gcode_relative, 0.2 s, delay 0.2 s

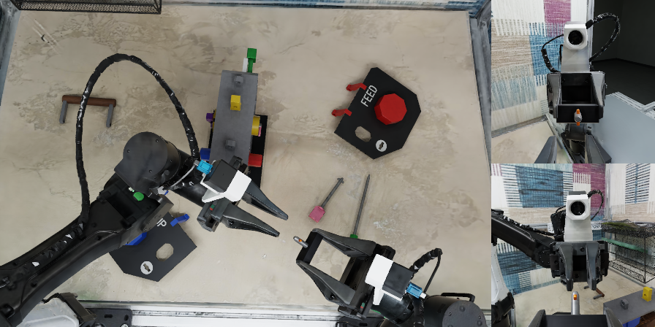R 116 -107 364, 45 87 21, 89 -46 -1, 45. L 153 -50 367, -46 -89 6, -89 46 -1, 19. Camera 33 -11 1002, 30 0 -95, 3 -100 1

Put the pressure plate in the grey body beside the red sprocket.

T1 G91 G1 X0.0 Y0.0 Z0.0 A0.0 B0.0 C0.0 S0.4
T2 G91 G1 X0.0 Y0.0 Z0.0 A0.0 B0.0 C0.0 S19.7
